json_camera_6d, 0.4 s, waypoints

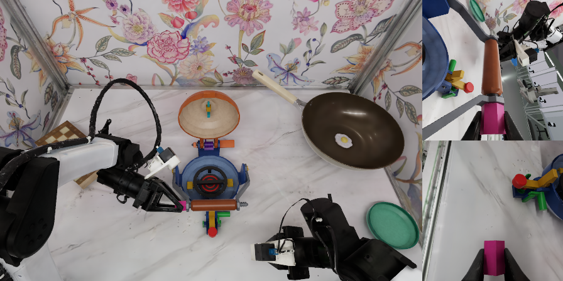R 126 262 587, -67 31 68, 0 -91 41, 23. L -79 154 589, 90 43 -2, 1 -7 -100, 25. Camera 696, 1 -58 -81
{"right": {"position": [0.126, 0.262, 0.587], "rotation": [-0.743, -0.274, -0.611, -0.003, -0.911, 0.412], "gripper": 0.023}, "left": {"position": [-0.079, 0.154, 0.589], "rotation": [0.427, -0.902, 0.070, 0.015, -0.070, -0.997], "gripper": 0.025}}

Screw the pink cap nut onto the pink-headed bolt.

{"right": {"position": [0.128, 0.188, 0.574], "rotation": [-0.676, -0.001, -0.737, -0.029, -0.999, 0.028], "gripper": 0.018}, "left": {"position": [-0.078, 0.154, 0.589], "rotation": [0.429, -0.901, 0.069, 0.011, -0.071, -0.997], "gripper": 0.020}}
